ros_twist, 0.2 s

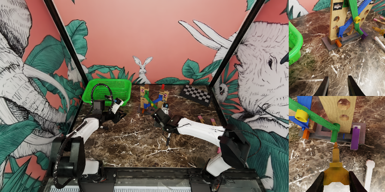R 303 -57 124, 63 6 -78, -10 -98 -15, 39. L 338 190 147, 50 -67 -55, -73 -67 16, 32. Camera -122 54 879, 64 0 -77, 1 -100 1

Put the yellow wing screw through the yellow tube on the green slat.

right_twist: {linear: {x: -0.012, y: 0.110, z: 0.027}, angular: {x: 0.05, y: -0.12, z: -0.18}}
right_gripper: {position: 0.000}
left_twist: {linear: {x: 0.000, y: -0.001, z: 0.002}, angular: {x: -0.01, y: 0.01, z: -0.01}}
left_gripper: {position: 0.032}
